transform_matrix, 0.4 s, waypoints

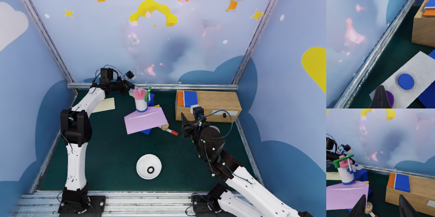R 277 -168 347, 97 23 -5, 24 -97 3, 49. L 605 120 203, 58 -67 -47, -81 -50 -29, 0. Camera -131 -47 880, 63 -2 -77, -1 -100 2
right matrix: 0.046 0.236 0.971 0.277 0.038 -0.971 0.234 -0.168 0.998 0.026 -0.054 0.347; gripper: 0.049
left matrix: 0.039 -0.813 0.580 0.605 -0.551 -0.502 -0.667 0.120 0.834 -0.294 -0.468 0.203; gripper: 0.000

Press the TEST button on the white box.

right matrix: 0.060 0.251 0.966 0.278 0.037 -0.968 0.250 -0.165 0.998 0.021 -0.067 0.345; gripper: 0.050
left matrix: 0.093 -0.820 0.565 0.597 -0.564 -0.511 -0.648 0.125 0.820 -0.259 -0.510 0.184
